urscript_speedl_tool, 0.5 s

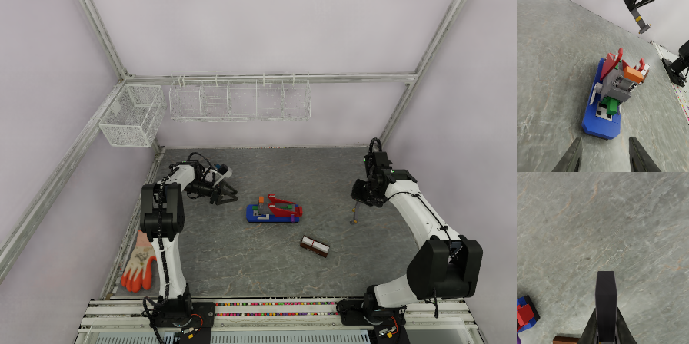R 369 729 464, 8 93 36, 90 9 -43, 14. L -101 764 502, 93 38 -4, 12 -39 -91, 42. Camera 881, -1 78 63, 100 1 0

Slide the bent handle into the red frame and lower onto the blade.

speedl(in_tool([-0.023, -0.103, -0.067, 0.13, 0.43, -0.13]), a=5) # right
rq_move(255) # right
speedl(in_tool([-0.014, -0.029, -0.029, -0.02, 0.00, -0.25]), a=5) # left
rq_move(132) # left
